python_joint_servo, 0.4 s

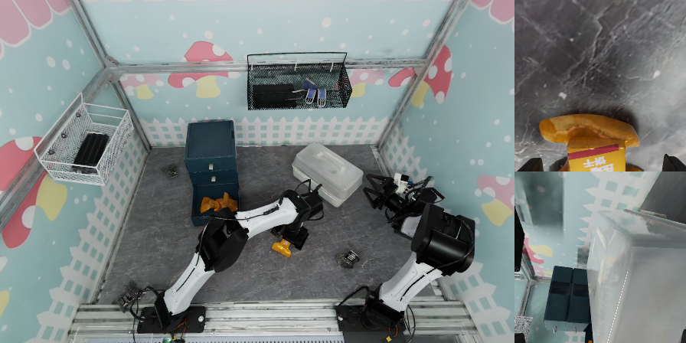R joints -31 106 41 53 -66 68, 413 -373 143, 81 58 -9, 4 -21 -98, 90. L joints -58 133 111 -69 0 -23, 244 -70 30, 0 1 -100, -55 -83 -1, 71. Camera -119 45 883, 63 0 -78, -1 -100 0
right.servo_j([-0.538, 1.842, 0.710, 0.933, -1.157, 1.192])
right.gripper.move(0.090)
left.servo_j([-1.008, 2.314, 1.933, -1.196, -0.004, -0.399])
left.gripper.move(0.071)

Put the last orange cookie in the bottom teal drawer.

left.servo_j([-1.004, 2.350, 1.938, -1.172, -0.006, -0.413])
